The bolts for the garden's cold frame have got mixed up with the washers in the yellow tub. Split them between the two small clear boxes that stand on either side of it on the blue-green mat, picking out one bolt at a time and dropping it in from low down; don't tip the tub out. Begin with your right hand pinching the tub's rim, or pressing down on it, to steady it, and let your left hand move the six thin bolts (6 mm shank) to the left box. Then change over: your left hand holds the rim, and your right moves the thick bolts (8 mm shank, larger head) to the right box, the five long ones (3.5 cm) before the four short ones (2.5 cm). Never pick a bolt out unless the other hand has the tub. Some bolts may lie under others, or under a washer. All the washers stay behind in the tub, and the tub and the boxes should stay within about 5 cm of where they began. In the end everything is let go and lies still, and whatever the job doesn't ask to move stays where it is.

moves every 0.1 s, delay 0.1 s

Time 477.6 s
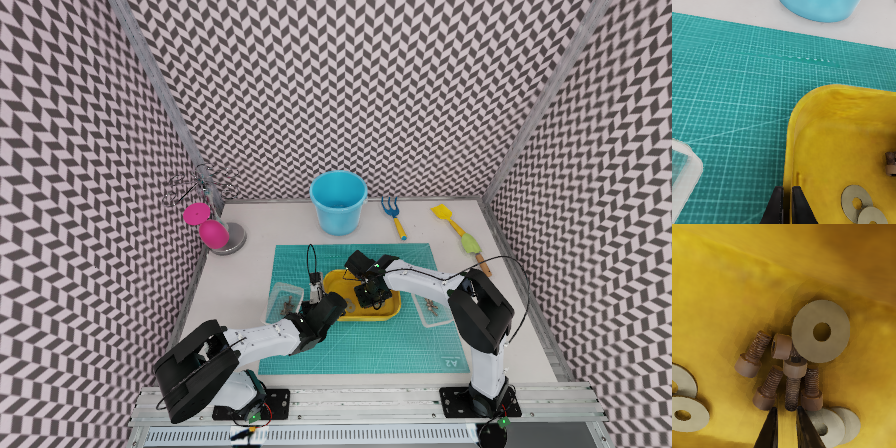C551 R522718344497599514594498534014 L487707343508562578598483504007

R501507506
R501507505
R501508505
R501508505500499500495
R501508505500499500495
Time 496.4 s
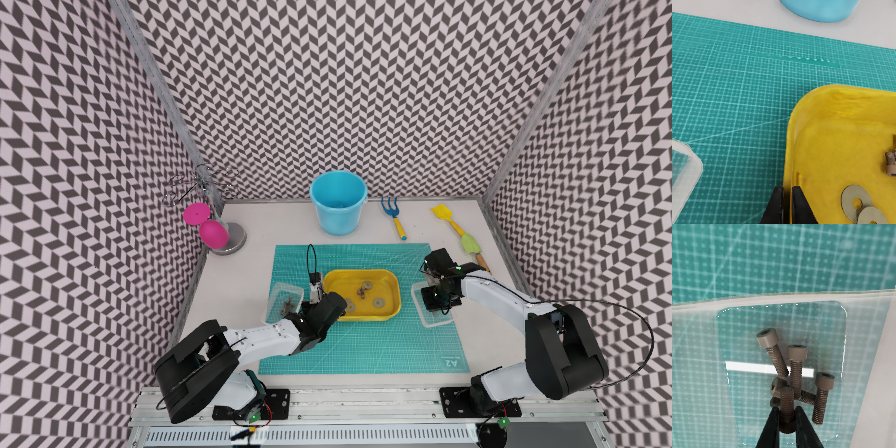C551 R572715339501599514599497515012 L487707343508562578598483504007

R499497500
R499497499
R499497499
R499497499
R499497499
R499497499
R500497499
R500497500
R500497500
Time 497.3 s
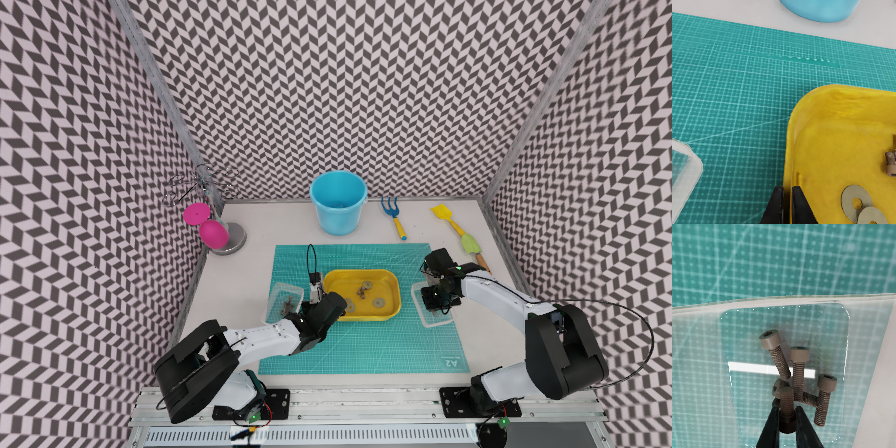C551 R572715339500599514599498515012 L487707343508562578598483504007

R500497500
R500497500
R500497500500500500514
R500497500500500500511
R500497500500500500506
R500497500
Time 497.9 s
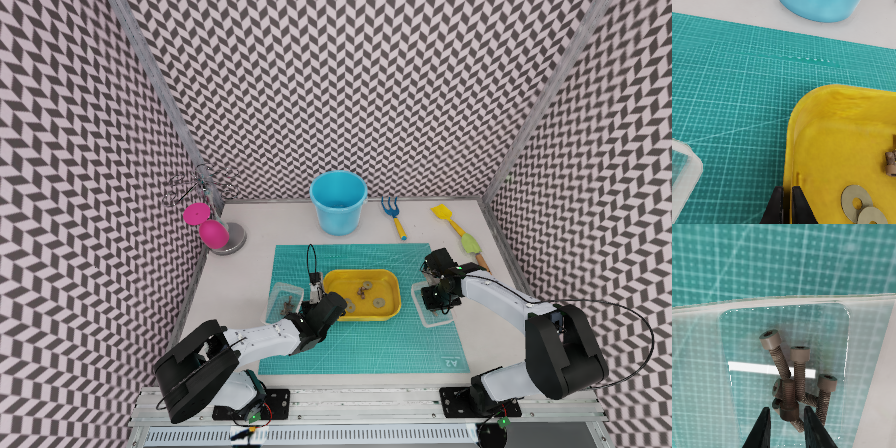C551 R572715339500599514599498515023 L487707343508562578598483504007

R500497500
R500497500
R500479500
R500462501
R492444503501502500500
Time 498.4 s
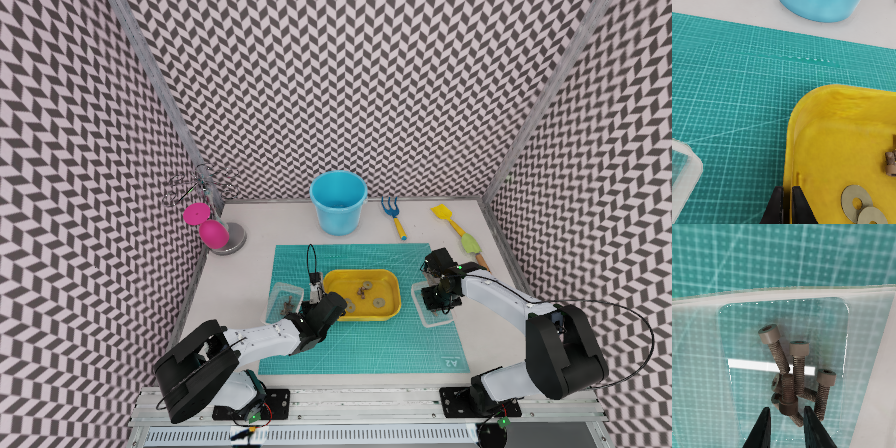C551 R572713339500599513599498515023 L487707343508562578598483504007

R485437502501504500500
R475454498499505499500
R466474494497505499500
R466490493495506498500
R465499498495507497500
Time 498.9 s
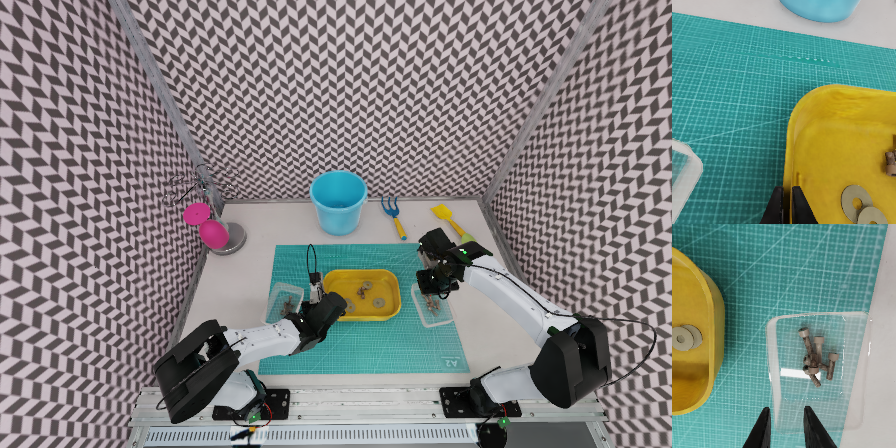C551 R562693342497599517599501515023 L487707343508562578598483504006

R463500504498508497500
R462500506500508497500
R460499507501508498500
R460500508501509498500
R461500509501508498500
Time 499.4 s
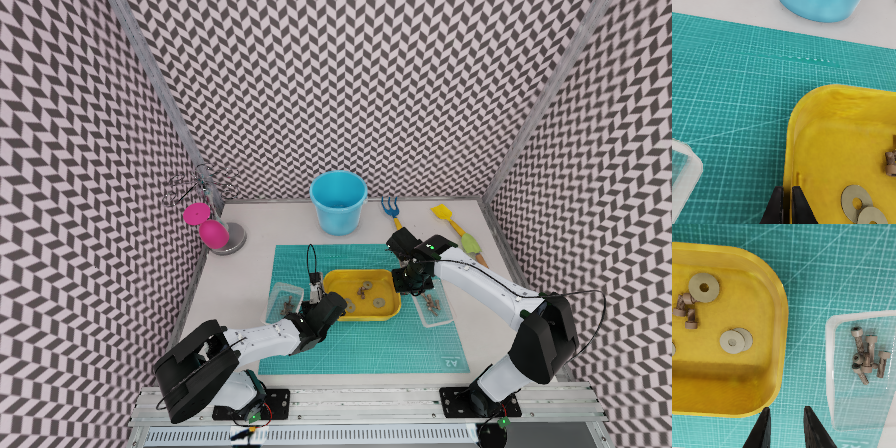C551 R545693342498599513599500511023 L487707343508562578598483504006

R461502508501508497500
R461502508501508497500
R461503507501508497500
R464512507501507497500
R467521506501507497500
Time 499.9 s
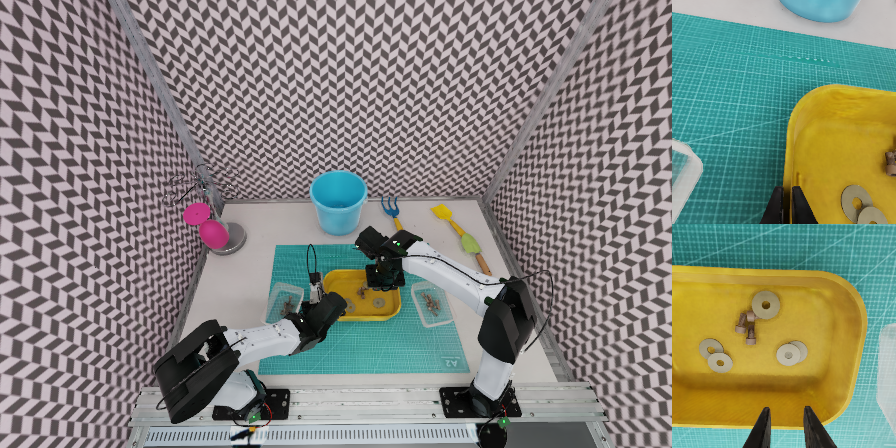C551 R527693345499599513600501506023 L487707343508562578598483504006

R472526505501507497500
R480530505502506497500
R487530507503505499500
R492528507504504499500
R496529506503503499500
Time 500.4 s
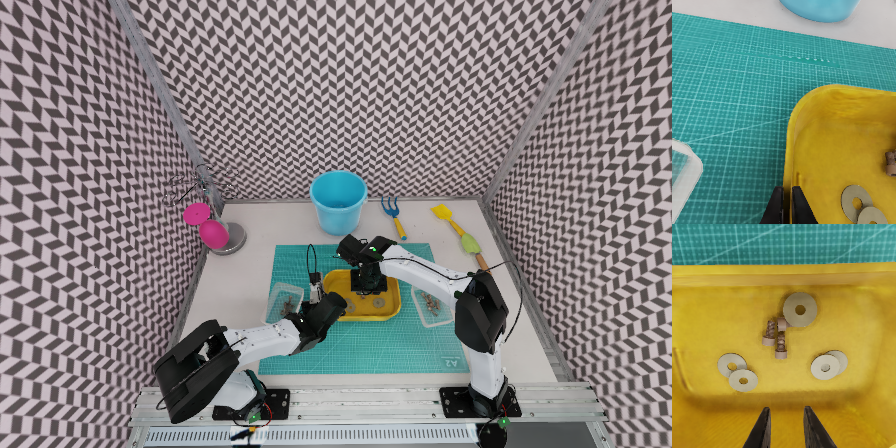C551 R519702345501599511600499501023 L487707343508562578598483504006

R497525505503502498500
R497522504503502498500
R498520503503501498500
R499519502502501498500
R499519502502501497500
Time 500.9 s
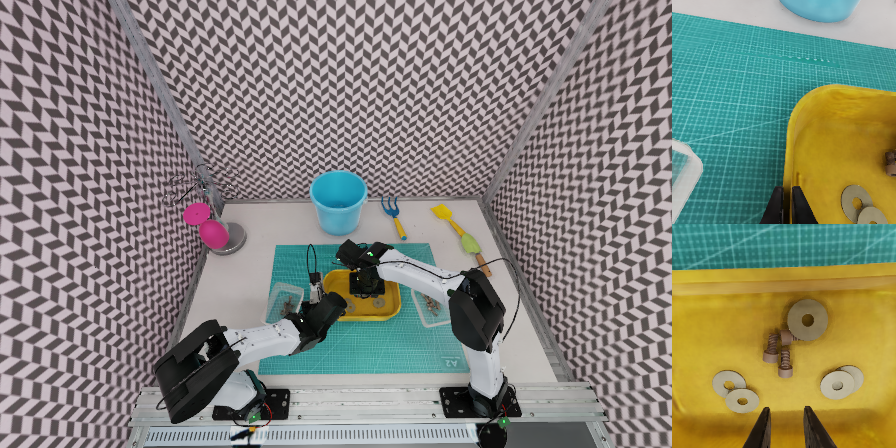C551 R518708346500599512600500499023 L487707343508562578598483504006

R499519502502501497500
R500519501502501497500
R501518500502501497500
R501515500502501497500
R500512501502501497500
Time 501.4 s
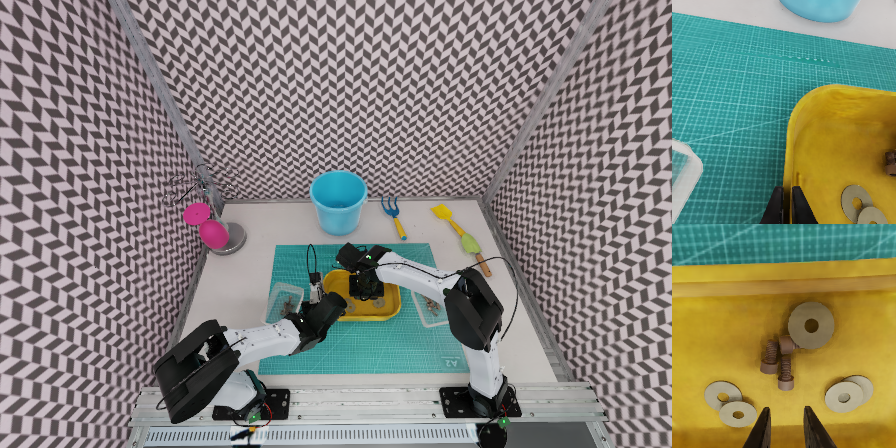C551 R518712346500599512600500499023 L487707343508562578598483504006

R500511501502501497500
R501510500501500497500
R501510500501500497500
R501510500501500497500
R501510500501500497500
R501510500501500497500
R501510499501500497500
R501510499501500497500
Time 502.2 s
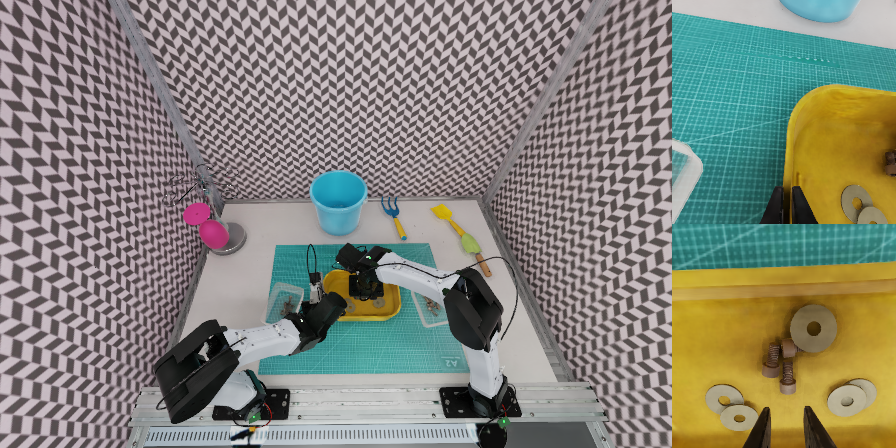C551 R517712347500599513600500499023 L487707343508562578598483504006

R501509499501500497500
R501507500
R501506500
R501506500
R501506499
R501506499
R501506499
R501506500
R501506500
R501505499
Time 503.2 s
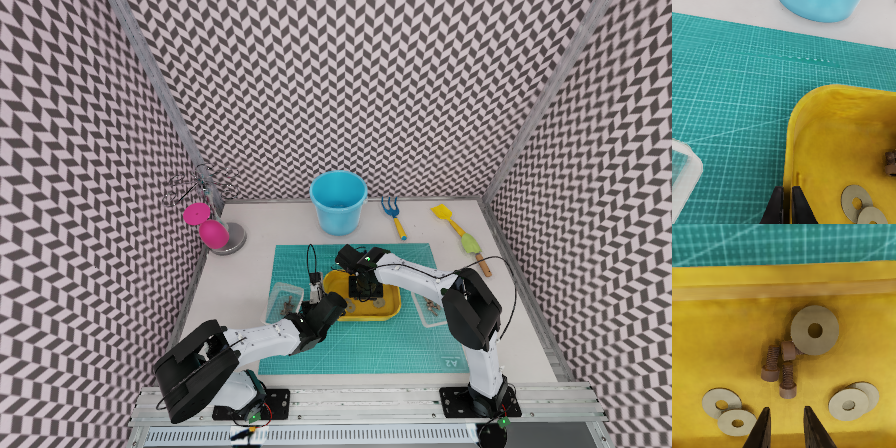C551 R517713347501599513600499499023 L487707343508562578598483504006

R501504500
R501504500
R501504500
R501504500
R501504499
R501504499
R501503499
R501503500
R501503500
R501503500
R501503500
R501503500
R501502499
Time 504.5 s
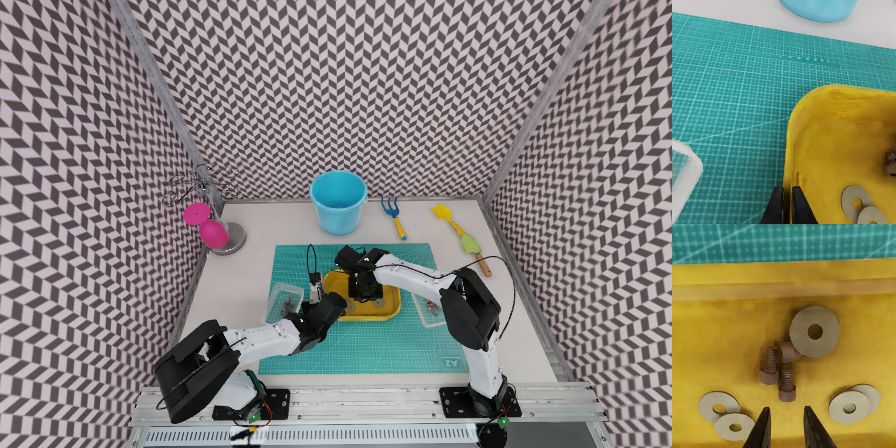C551 R517714347502599514600498499023 L487707343508562578598483504006

hold
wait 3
R499503500
R499506500
R499510500
R499513500
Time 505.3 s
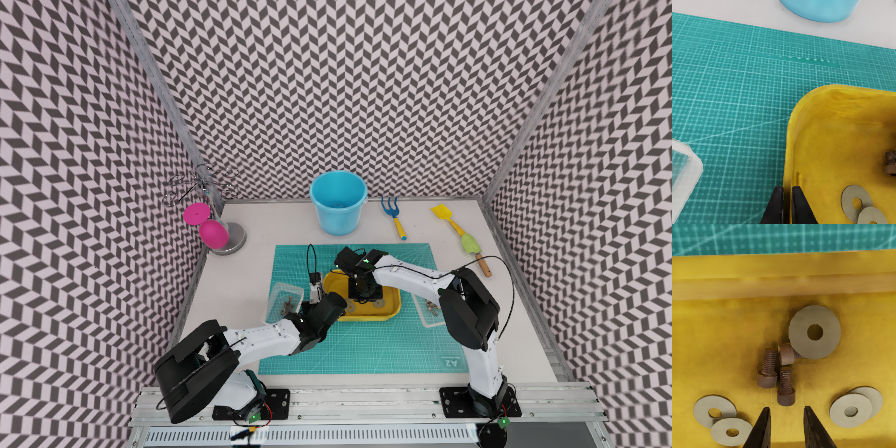C551 R518716346503599514600498499023 L487707343508562578598483504006

R499513501
R498511502
R498508502
R498507502
R498507502
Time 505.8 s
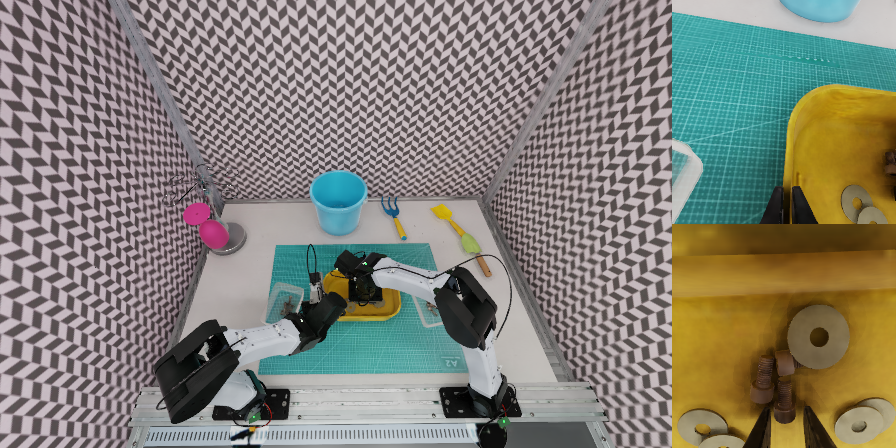C551 R518719346503599513600497499023 L487707343508562578598483504006

R498508502
R498508502500500501495
R498508502500500501495
R499508502500501501492
R500508502500501500492
R501508501500501500493
R503508501499501499495
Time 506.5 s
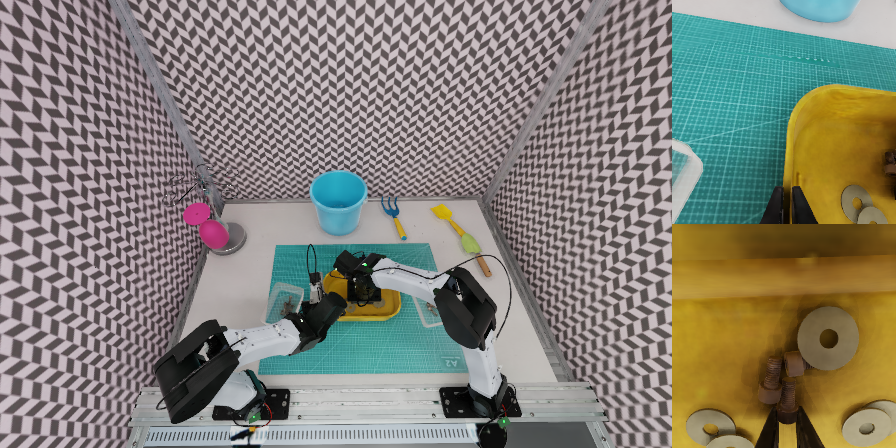C551 R517719346502599514600498499012 L487707343508562578598483504006

R503508501499501499495
R503508501499501499495
R503493501499501499506
R503479501
R504457501
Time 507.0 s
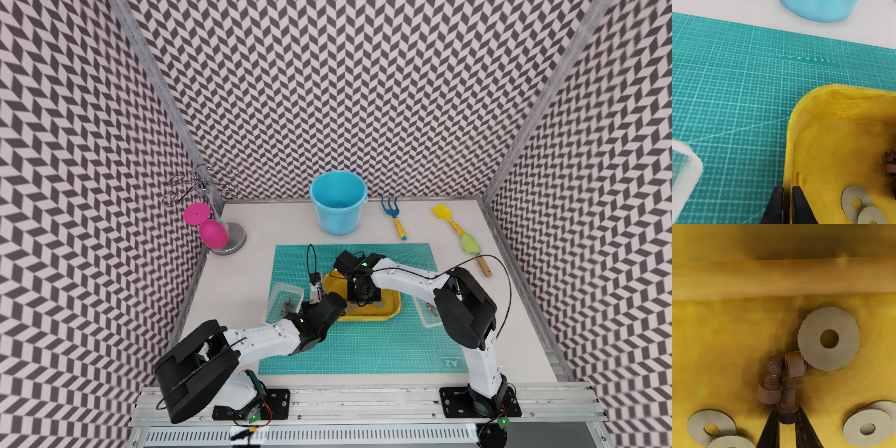C551 R517719346502599514600498499012 L487707343508562578598483504006

R502437502
R516428502501502501500
R534427498500503501500
R549444494
R555461496500503500500
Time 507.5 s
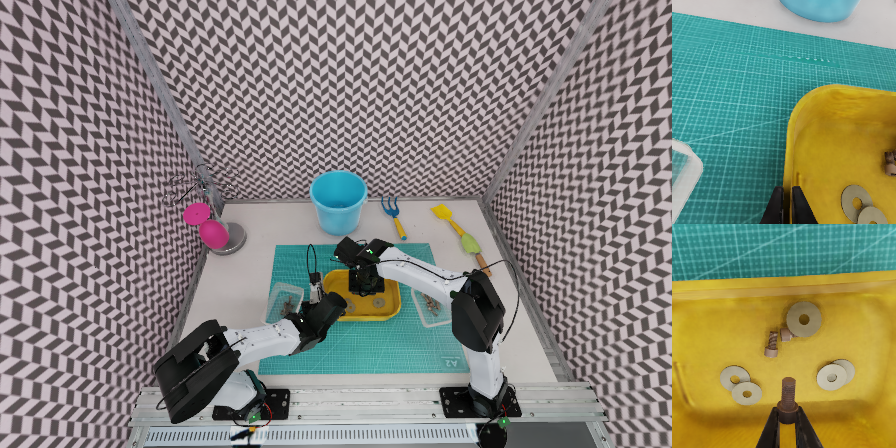C551 R520701347502599514600498497012 L487707343508562578598483504006

R554478496
R537489495
R534490497
R535489499501498502500
R543488498
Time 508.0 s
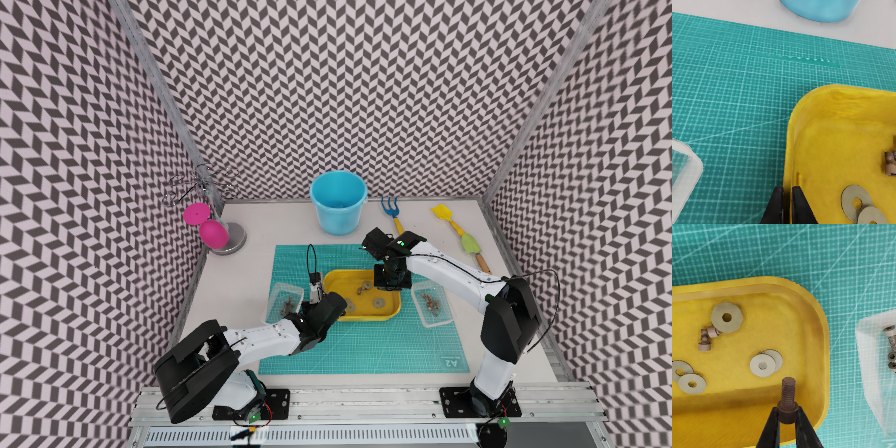C551 R538697346506599512600495493012 L487707343508562578598483504006

R533485501502499504500
R530486502503498504500
R531489501502498504500
R539491498501498504500
R530490500502499504500
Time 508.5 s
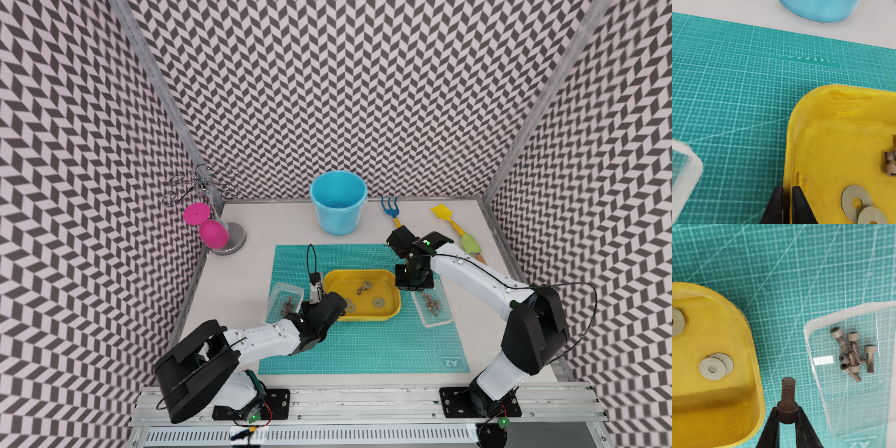C551 R553696345507599511599494491012 L487707343508562578598483504006

R527496500503498504500
R526504500503497504500
R532510499502497504500
R525515503503498505500
R512517505505497505500
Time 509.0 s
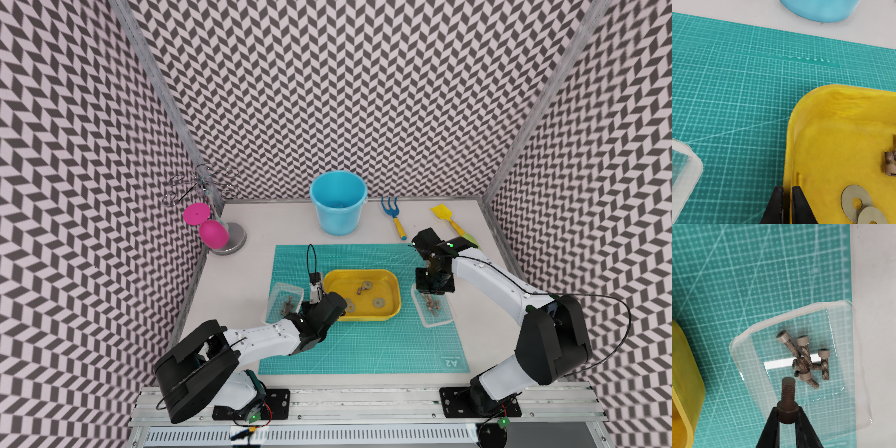C551 R568701344508599509599493488012 L487707343508562578598483504006

R500517506505497505500
R496513508505497505500
R496508510506498505500
R496507509505498505500
R496508506503498505500
